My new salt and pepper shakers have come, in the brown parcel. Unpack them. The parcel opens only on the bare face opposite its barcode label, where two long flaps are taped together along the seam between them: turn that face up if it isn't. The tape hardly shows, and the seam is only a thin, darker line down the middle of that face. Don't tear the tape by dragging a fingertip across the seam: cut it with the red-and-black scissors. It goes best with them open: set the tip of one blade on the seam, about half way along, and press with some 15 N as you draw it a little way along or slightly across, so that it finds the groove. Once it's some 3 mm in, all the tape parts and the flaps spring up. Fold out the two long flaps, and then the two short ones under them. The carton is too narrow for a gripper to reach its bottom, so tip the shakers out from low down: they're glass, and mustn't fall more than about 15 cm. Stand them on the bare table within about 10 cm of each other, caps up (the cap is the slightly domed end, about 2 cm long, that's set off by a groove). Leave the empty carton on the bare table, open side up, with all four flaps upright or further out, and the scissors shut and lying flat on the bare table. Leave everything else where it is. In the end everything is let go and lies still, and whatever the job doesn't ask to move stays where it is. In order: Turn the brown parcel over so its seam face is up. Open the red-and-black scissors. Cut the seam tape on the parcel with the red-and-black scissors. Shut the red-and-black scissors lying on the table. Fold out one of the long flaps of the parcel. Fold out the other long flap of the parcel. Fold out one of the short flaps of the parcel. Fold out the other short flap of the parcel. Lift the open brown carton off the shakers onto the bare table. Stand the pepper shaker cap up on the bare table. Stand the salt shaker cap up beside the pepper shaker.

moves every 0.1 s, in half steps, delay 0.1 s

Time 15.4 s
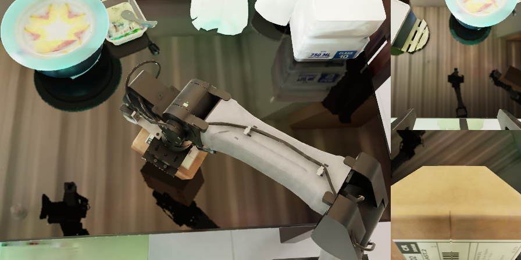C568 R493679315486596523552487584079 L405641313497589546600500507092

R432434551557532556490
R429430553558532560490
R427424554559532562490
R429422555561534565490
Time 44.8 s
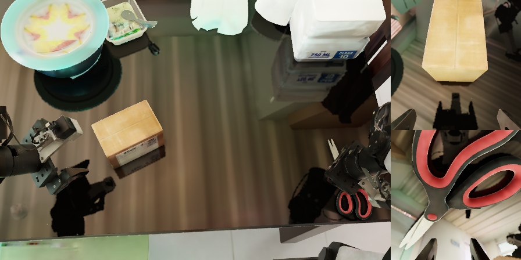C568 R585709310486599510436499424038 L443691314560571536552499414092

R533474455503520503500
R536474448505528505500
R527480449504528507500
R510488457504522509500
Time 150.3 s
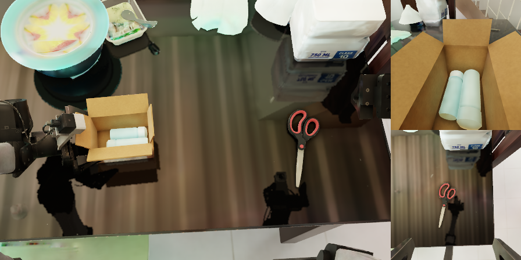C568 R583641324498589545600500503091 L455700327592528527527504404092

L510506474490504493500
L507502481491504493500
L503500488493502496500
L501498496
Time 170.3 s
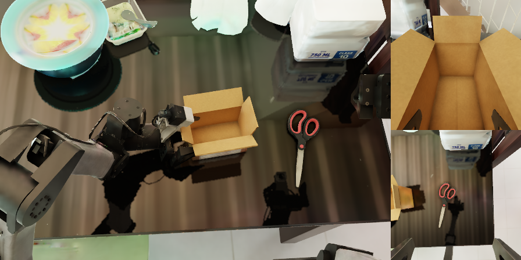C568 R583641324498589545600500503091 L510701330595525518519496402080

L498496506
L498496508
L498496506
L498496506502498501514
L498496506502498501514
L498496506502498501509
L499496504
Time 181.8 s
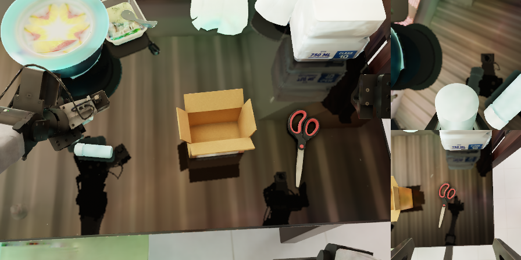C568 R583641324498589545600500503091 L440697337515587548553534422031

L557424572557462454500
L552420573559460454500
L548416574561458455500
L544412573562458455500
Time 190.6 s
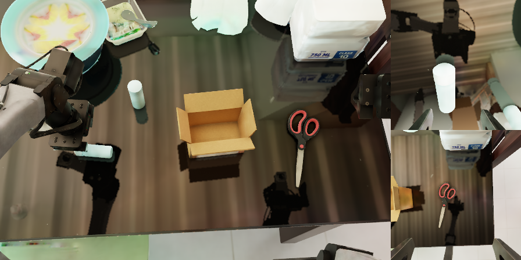C568 R583641324498589545600500503091 L444700326512599504508495600055

L497498474487498496500
L494496476487498496500
L494498476486498498500
L494498477488498499500
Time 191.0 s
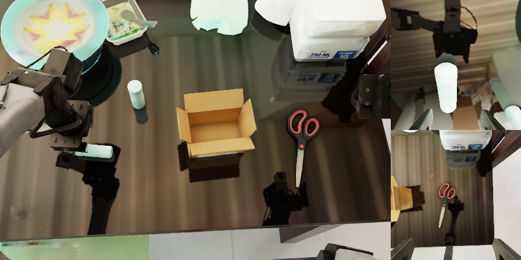C568 R583641324498589545600500503091 L444699325513599502507497600055

L497500482490500499500
L497500487494500500500
L500500494
hold
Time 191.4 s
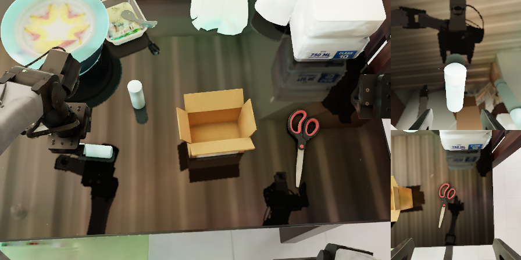C568 R583641324498589545600500503091 L444699323514599498506501600055

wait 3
L503504505502502499500
L506510510504502499500
L508524508
L510536507507502498500
L510546507507504498500
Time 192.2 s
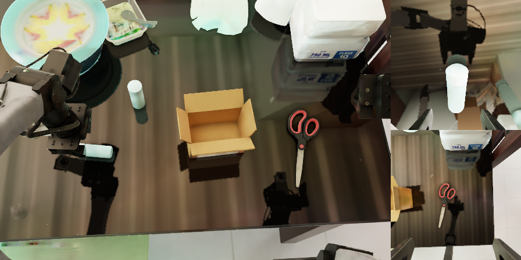C568 R583641324498589545600500503091 L444701323514599498506501600055

L509550505
L510544509504502499500
L512536510507502498500
L512530510507502498500
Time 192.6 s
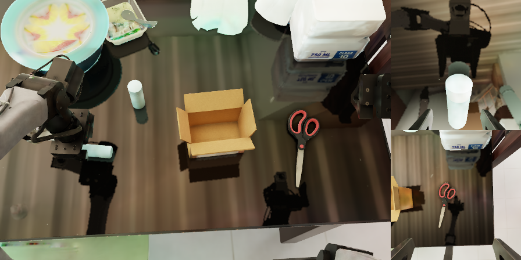C568 R583641324498589545600500503091 L444706322513599497507502600055

L511530505504502499500
L511530505
L510532501
L510526501
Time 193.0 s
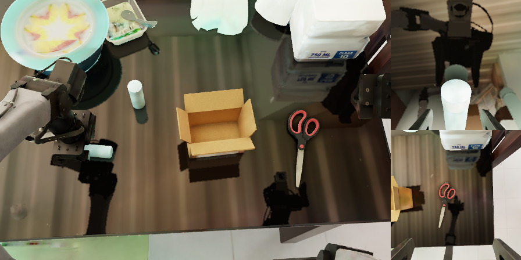C568 R583641324498589545600500503091 L444709322513599497507502600055

L508522500
L510520503
L508520502
L508518502
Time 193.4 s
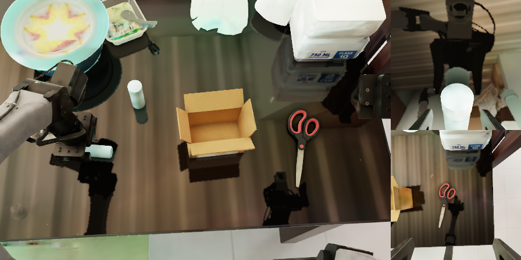C568 R583641324498589545600500503091 L444710322513599497507502600055

L508516502
L508514500
L508514500
L506512500
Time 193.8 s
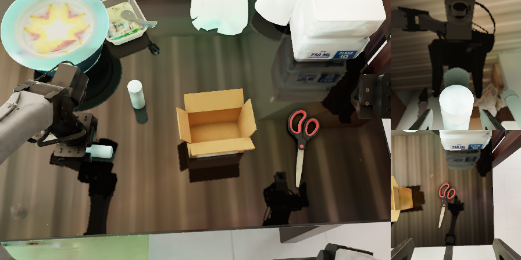C568 R583641324498589545600500503091 L445711322514599498508501600055

L503506503
L501502504
hold
hold
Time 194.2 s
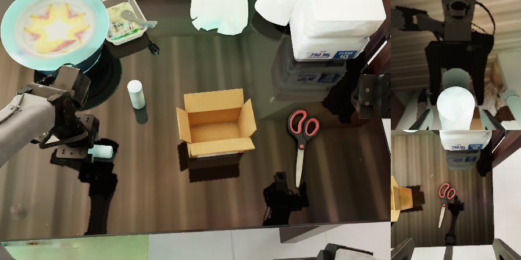C568 R583641324498589545600500503091 L445712323514599499507500600055

hold
hold
L499500498498500499467
L499500498500500500467
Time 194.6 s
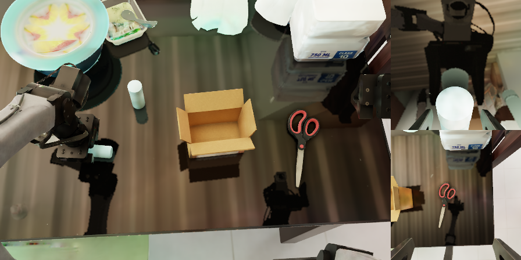C568 R583641324498589545600500503091 L445712323514599499507500600038

L501500498500500500484
L499500498500500500495
L499500498500500500494
L499500498500500500494
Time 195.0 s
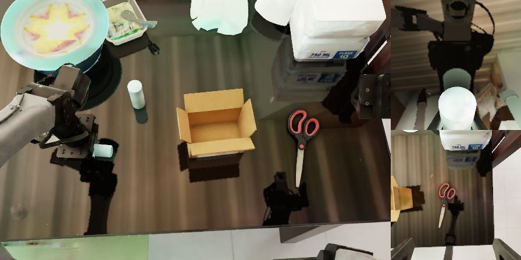C568 R583641324498589545600500503091 L445712323514599499507500600028

L497486487495500503504
L494470477490502506500
L495448495502508509500
L497424512513514514500
L501416534529524516500
L501416542538532521500
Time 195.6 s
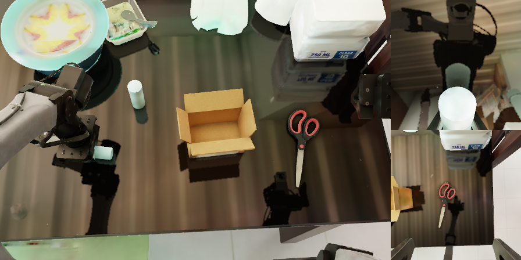C568 R583641324498589545600500503091 L447708322511599499511499599028

L498428535540536526500
L497438534542538528500
L497444539543538531500
L494448542545536531500
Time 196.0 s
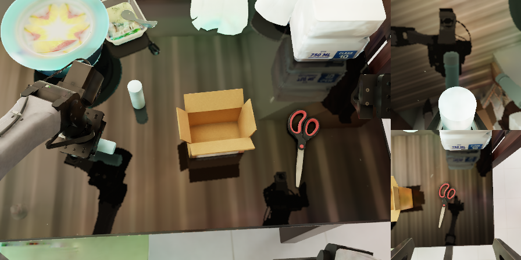C568 R583641324498589545600500503091 L449702324503599512529488595028

L496450545547536532500
L495450546549536532500
L499446549551534533500
L499442554553532534500
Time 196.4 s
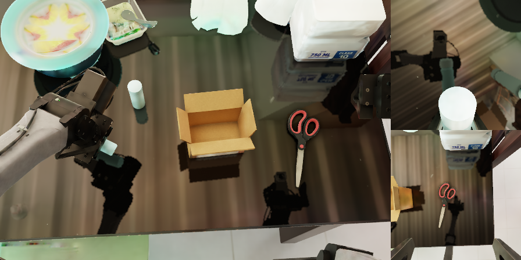C568 R583641324498589545600500503091 L450701325493596526548480586028

L501440556555530534500
L503438557555530534500
L503436557557528535500
L505432557557526535500
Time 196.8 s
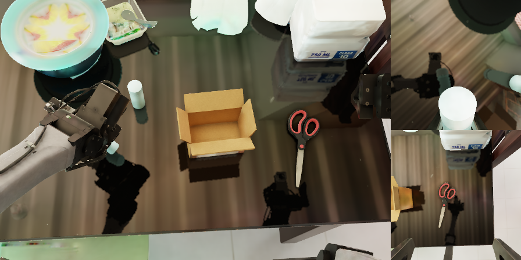C568 R583641324498589545600500503091 L452700327486590542564476573028

L506430560559524535500
L508426560561522536500
L508422560563518534500
L510418559565516535500
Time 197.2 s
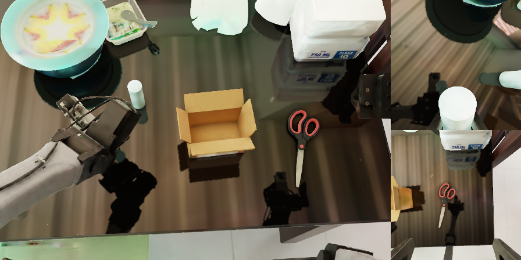C568 R583641324498589545600500503091 L453699330480579559578477558028

L512414560565512535500
L513412558567510535500
L513414556565506535500
L511422551564502537500
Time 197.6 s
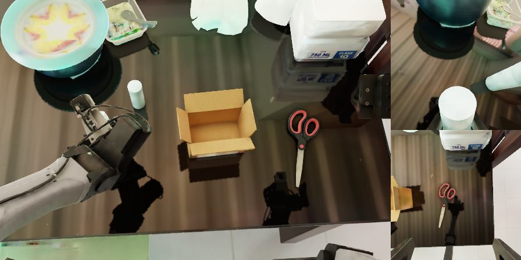C568 R583641324498589545600500503091 L456696334476561576588479544028

L511430549562496538500
L511436543560490538500
L510440538557486535500
L507442533555482532500
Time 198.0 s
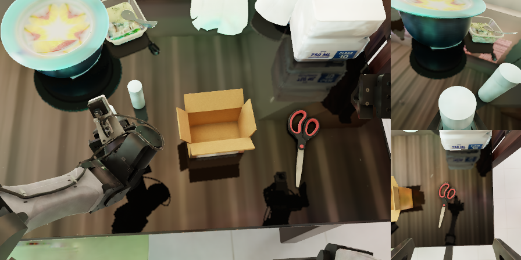C568 R583641324498589545600500503091 L459696338470540587593490536028

L507462527548482530500
L507478521539482525500
L504476516531482517500
L501474513526484510500
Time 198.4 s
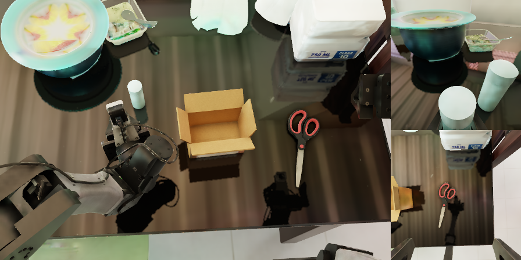C568 R583641324498589545600500503091 L461700340464524590593503537028

L501472513524486503500
L503476511521488500500
L504478509519488499500
L504478509517490499500
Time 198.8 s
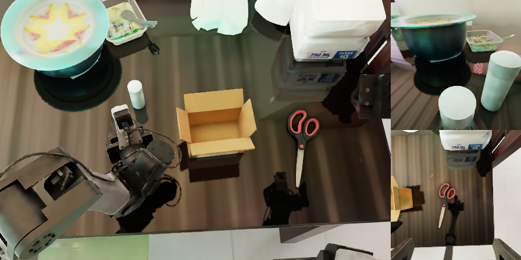C568 R583641324498589545600500503091 L461702341461520590592504539028

L502484509513490497500
L502488509511492499500
L502492509509494498500
L502496507508494500500
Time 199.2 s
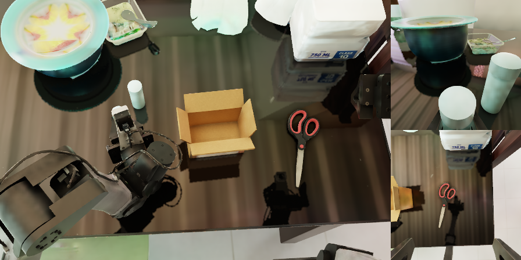C568 R583641324498589545600500503091 L461702341460517590591502541028

L502498507506494502500
L502500507504496501500
L503500505
L503500505
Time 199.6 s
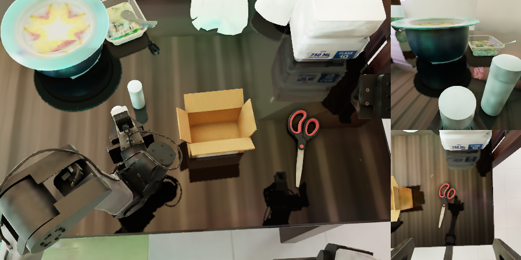C568 R583641324498589545600500503091 L461702341459516590591501542028

L503500505
L503500505
L503500505
L503500505
L503500503
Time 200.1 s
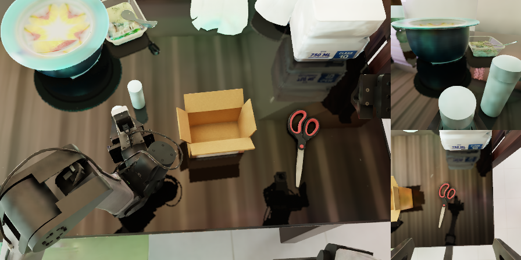C568 R583641324498589545600500503091 L461702342458515589591500542028

hold
hold
hold
L500500500499500502538
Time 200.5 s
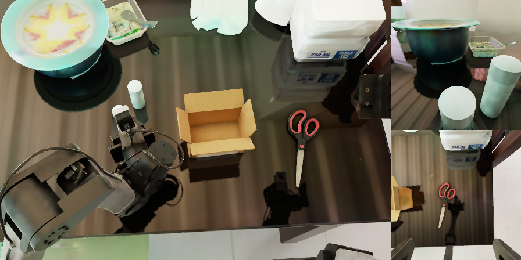C568 R583641324498589545600500503091 L461702342458515589590501543028

L500500500499500502538
L500496500502500501521
L501490502
L501490502
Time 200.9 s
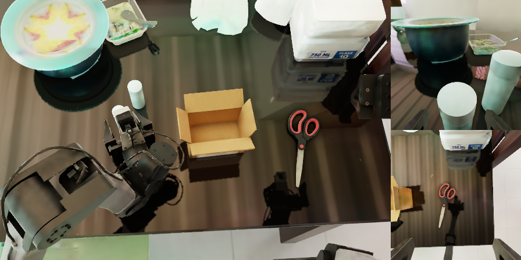C568 R583641324498589545600500503091 L461703342458515589591504542065

L501490502
L500488494502498499500
L499486483500496500500
L503476468497496503500
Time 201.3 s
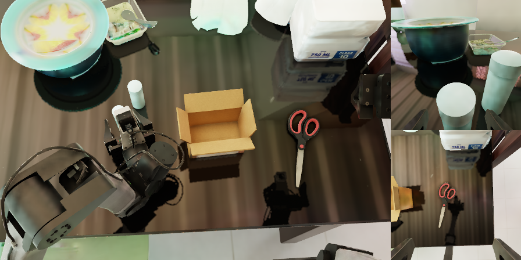C568 R583641324498589545600500503091 L462703341458515589591504542065

L503462451495494505500
L497432445489494501527
L485416442484492498527
L475392449477490492514
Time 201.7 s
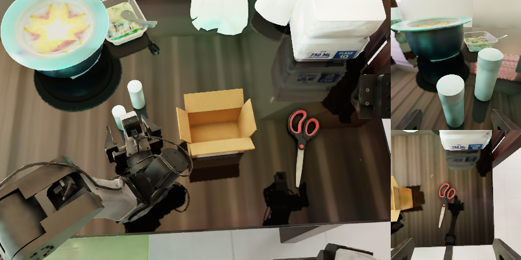C568 R583641324498589545600500503091 L465696335461521590592505539091

L469382454472490490500
L463384454464492488500
L460392451459494491500
L461422456462496494500
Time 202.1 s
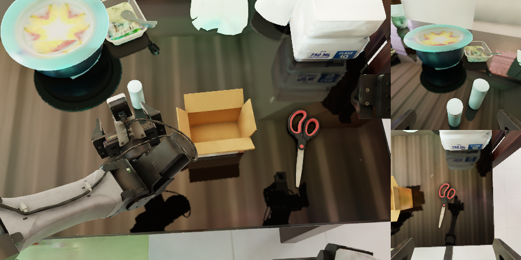C568 R583641324498589545600500503091 L466673332462533587591497541092

L461446460469496498500
L464480467476496504500
L468494474484496504500
L474494482491496502500
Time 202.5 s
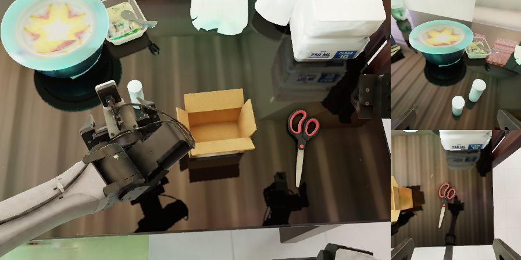C568 R583641324498589545600500503091 L465668328464543582591500540092

L477488487496496501500
L478484490
L480482490
L483482493
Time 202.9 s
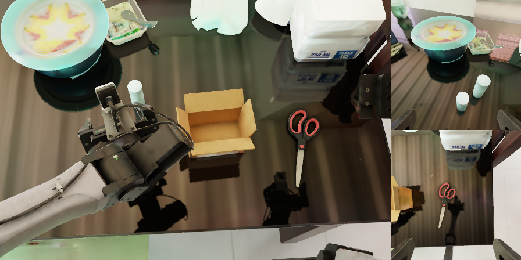C568 R583641324498589545600500503091 L463668327463545581591502541092

L488486497
L492492500
L496498501
hold
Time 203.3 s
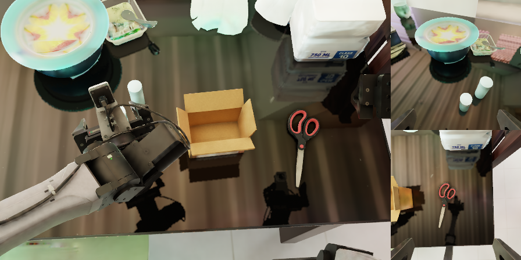C568 R583641324498589545600500503091 L462667327462545581591501542092

hold
hold
hold
hold
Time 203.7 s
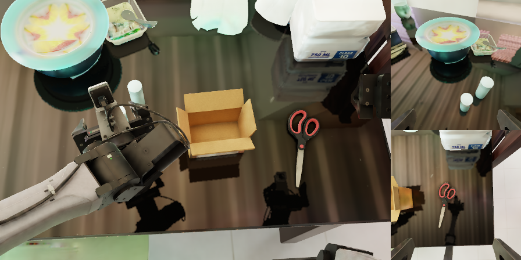C568 R583641324498589545600500503091 L462667327462545581591501542092

hold
hold
hold
hold
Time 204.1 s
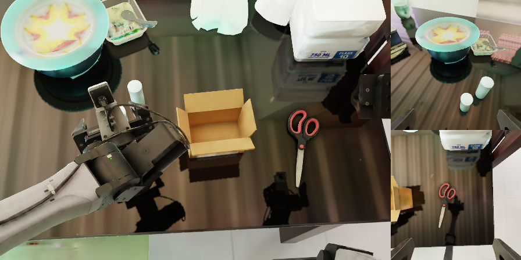C568 R583641324498589545600500503091 L462667327462545581591501542092

hold
hold
hold
hold
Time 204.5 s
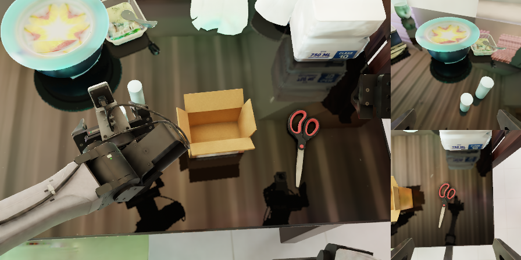C568 R583641324498589545600500503091 L462667327462545581591501542092

done
